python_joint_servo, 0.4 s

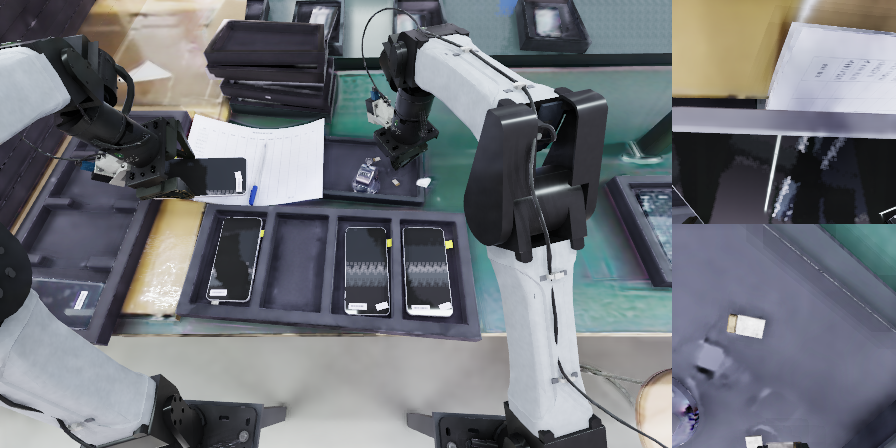R joints 16 143 128 -73 0 -17, 474 -93 39, 3 1 -100, 54 -84 1, 14. L joints 17 107 85 -59 18 -83, 381 287 112, 22 -26 -94, 97 17 18, 76. Camera 50 2 551, 48 4 -88, 4 -100 -3
right.servo_j([0.281, 2.496, 2.242, -1.279, 0.000, -0.296])
right.gripper.move(0.014)
left.servo_j([0.291, 1.871, 1.485, -1.038, 0.318, -1.453])
left.gripper.move(0.076)

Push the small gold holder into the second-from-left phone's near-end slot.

right.servo_j([0.280, 2.527, 2.237, -1.256, -0.001, -0.297])
right.gripper.move(0.000)
left.gripper.move(0.060)
